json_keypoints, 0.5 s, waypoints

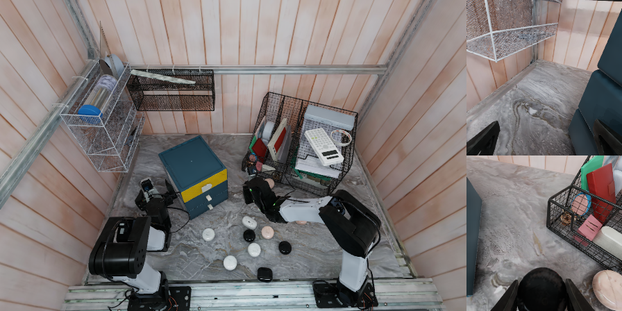R 397 -12 63, 81 25 -54, 29 -96 0, 48. L 363 370 110, 91 38 -15, 40 -92 7, 97. Camera -111 66 888, 63 -1 -78, -2 -100 0
{"right": {"points": [300.1, -41.7, 127.9, 386.9, 20.5, 63.4, 406.9, -44.2, 63.5]}, "left": {"points": [253.6, 323.9, 128.8, 386.1, 316.2, 114.5, 339.8, 423.3, 106.4]}}

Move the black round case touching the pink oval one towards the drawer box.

{"right": {"points": [298.6, -44.2, 121.3, 385.6, 14.6, 55.0, 404.2, -46.3, 56.0]}}
